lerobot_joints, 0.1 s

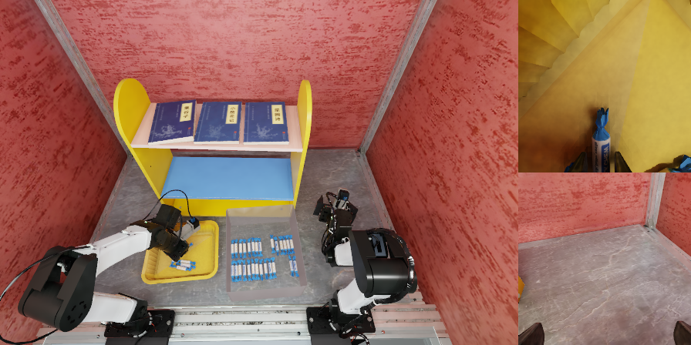R joints -1 91 15 62 11 6, 372 -344 115, 95 -21 -23, -23 -97 -5, 93. L joints -16 81 35 -32 6 23, 230 217 21, 18 -16 -97, -65 -76 1, 20. Camera -118 -62 887, 63 0 -77, -1 -100 -1
{"right_j1.pos": -0.9, "right_j2.pos": 90.9, "right_j3.pos": 14.6, "right_j4.pos": 62.5, "right_j5.pos": 11.0, "right_j6.pos": 5.9, "right_grip.pos": 100, "left_j1.pos": -16.5, "left_j2.pos": 81.2, "left_j3.pos": 35.4, "left_j4.pos": -31.5, "left_j5.pos": 5.7, "left_j6.pos": 23.1, "left_grip.pos": 22}

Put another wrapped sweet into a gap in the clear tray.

{"right_j1.pos": -0.9, "right_j2.pos": 90.9, "right_j3.pos": 14.6, "right_j4.pos": 62.5, "right_j5.pos": 11.0, "right_j6.pos": 5.9, "right_grip.pos": 100, "left_j1.pos": -16.5, "left_j2.pos": 81.3, "left_j3.pos": 35.4, "left_j4.pos": -31.5, "left_j5.pos": 5.7, "left_j6.pos": 23.1, "left_grip.pos": 23}
